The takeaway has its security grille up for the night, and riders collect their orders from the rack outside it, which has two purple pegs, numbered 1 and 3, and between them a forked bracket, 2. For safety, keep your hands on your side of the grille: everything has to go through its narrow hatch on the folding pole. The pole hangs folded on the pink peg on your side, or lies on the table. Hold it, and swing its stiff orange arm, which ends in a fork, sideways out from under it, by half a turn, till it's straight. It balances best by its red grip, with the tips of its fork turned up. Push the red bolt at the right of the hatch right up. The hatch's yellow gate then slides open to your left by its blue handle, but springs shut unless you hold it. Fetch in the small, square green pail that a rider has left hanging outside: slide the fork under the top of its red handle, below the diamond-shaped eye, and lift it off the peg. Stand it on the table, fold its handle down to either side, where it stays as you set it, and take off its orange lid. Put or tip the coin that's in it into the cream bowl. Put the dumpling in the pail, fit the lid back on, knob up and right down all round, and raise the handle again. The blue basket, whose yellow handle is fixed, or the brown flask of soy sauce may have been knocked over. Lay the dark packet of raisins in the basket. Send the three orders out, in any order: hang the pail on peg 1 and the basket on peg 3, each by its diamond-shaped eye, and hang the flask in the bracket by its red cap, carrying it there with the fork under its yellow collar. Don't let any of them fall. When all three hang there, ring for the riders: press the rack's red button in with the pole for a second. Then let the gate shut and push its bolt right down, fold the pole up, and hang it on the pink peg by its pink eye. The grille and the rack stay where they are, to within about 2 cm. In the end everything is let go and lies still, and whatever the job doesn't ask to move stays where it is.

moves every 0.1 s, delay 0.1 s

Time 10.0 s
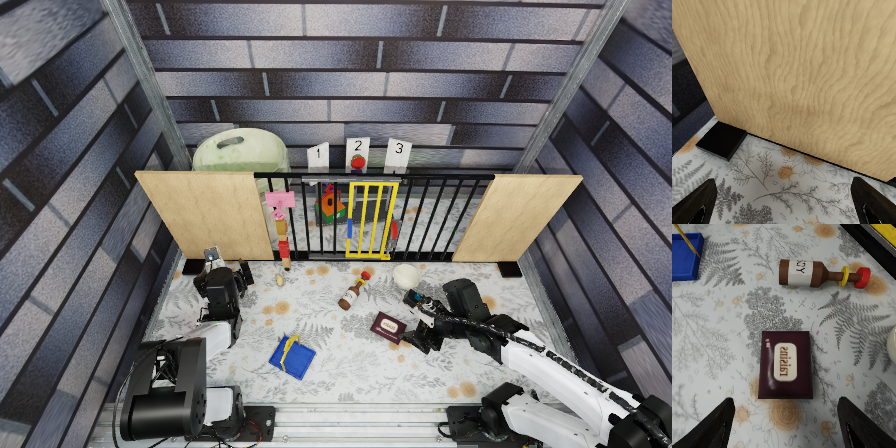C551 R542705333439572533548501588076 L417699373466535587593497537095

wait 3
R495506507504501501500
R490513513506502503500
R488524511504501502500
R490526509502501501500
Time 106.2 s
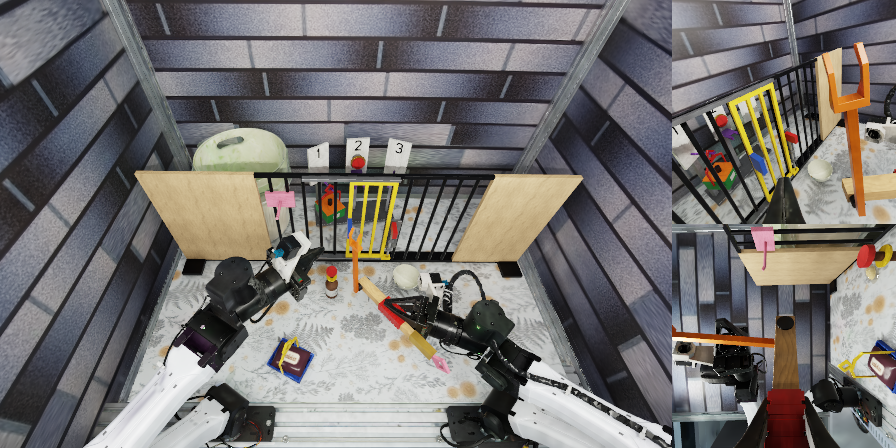C551 R522662326407503538502600498023 L492635342574503567565520427000

L538468464516496515500
L545470459515500513500
L528483477511497510500
L508490496507493506500
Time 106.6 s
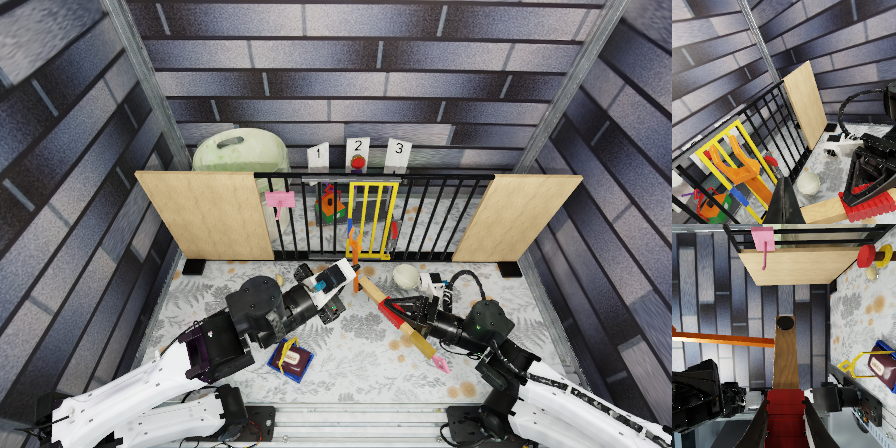C551 R522662326407503538502600498023 L510626325580503560554538425000

L493494511505489504500
L491488507504492500500
L494487504503495499500
L495487503503497499500
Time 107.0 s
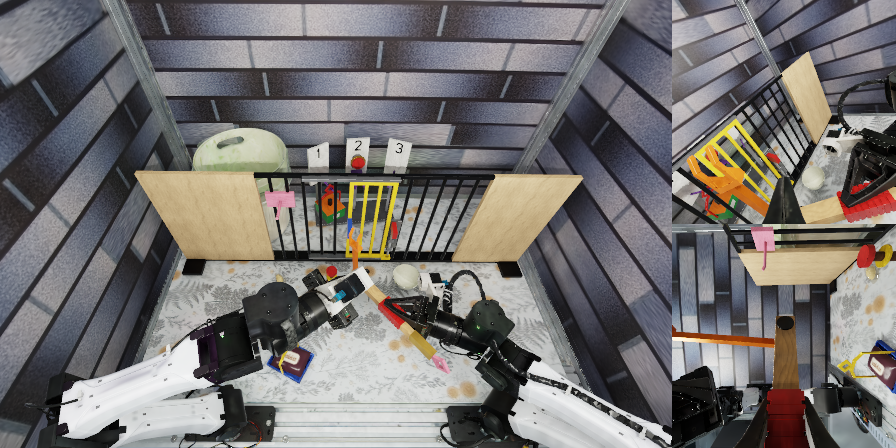C551 R522662326407503538502600498023 L511627326576506565556543430000

L497488501502498498500
L499493500
L500498499
hold
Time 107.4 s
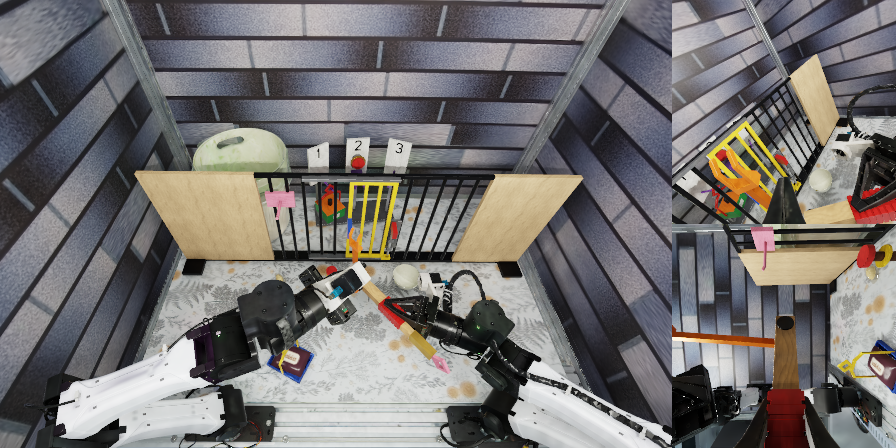C551 R522662326407503538502600498023 L509624327574504567559544432000

L502499498
L502499499
hold
hold
